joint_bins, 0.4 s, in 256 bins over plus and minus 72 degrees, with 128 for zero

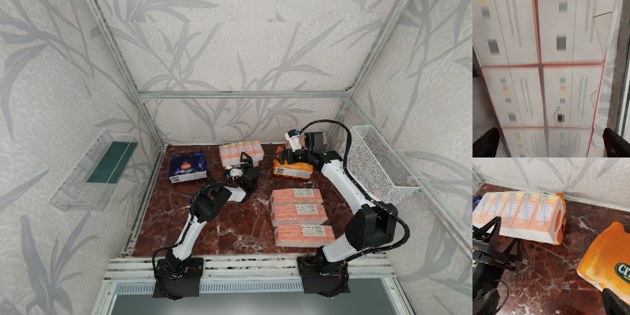R joints 10 91 82 -33 -21 -1, 430 -169 260, 62 47 -62, 44 -87 -22, 93. L joints -45 132 77 51 -56 -91, 494 19 144, 98 20 -4, 5 -3 100, 92. Camera -116 57 901, 64 0 -77, -1 -100 -1

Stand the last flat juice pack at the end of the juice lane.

128 128 128 128 128 128 255 128 128 128 128 127 128 255
